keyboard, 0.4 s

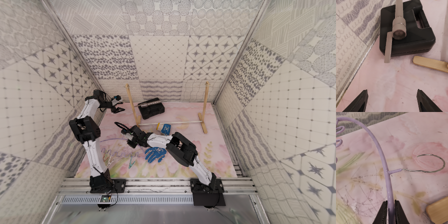R -294 728 314, -77 62 18, 32 13 94, 9. L -397 652 596, 65 62 44, 39 22 -89, 68. Camera 800, 0 77 63, 100 0 0

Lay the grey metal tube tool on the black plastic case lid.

R> a24 f26 s1 x9 L> d1 s2
